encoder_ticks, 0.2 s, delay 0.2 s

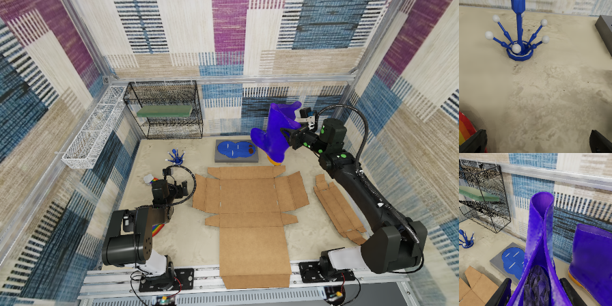R joints 7 81 74 -5 -24 -6, 442 -181 351, 83 51 -20, 53 -85 2, 43. L joints 4 90 25 36 8 -2, 390 311 59, 87 -7 -49, -3 -100 9, 93. Camera -104 67 878, 63 -2 -77, -4 -100 -1
2127,2965,2888,1989,1770,1979,43,2098,3071,2338,2452,2138,2029,93

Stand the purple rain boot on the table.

2094,2865,2784,1986,1901,2013,0,2098,3071,2338,2452,2138,2029,93
